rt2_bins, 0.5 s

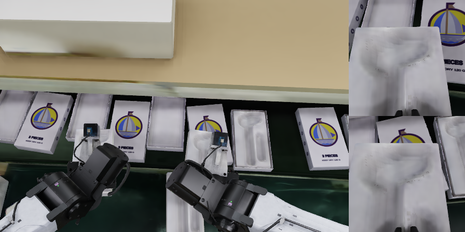R 229 -64 150, 69 0 -72, -7 -99 -8, 10. L 233 215 141, 64 19 -75, 13 -98 -14, 10. Camera -23 2 857, 48 3 -88, 5 -100 -1

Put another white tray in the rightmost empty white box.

0 161 160 132 140 136 129 237 164 151 132 139 140 120 236
